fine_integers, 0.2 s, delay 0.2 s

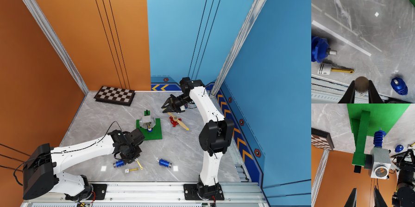R 378 -106 225, -6 77 -63, -97 -18 -13, 27. L 150 57 70, -5 -18 -98, 58 -80 12, 21. Camera -54 -64 796, 64 1 -77, 0 -100 -1
37816,-10598,22534,-18725,14613,7585,2689,14994,5671,6984,28399,9071,-1471,2091

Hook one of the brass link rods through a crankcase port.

35662,-10080,22263,-21088,10926,4279,2620,19096,7485,11640,26545,7550,2819,0
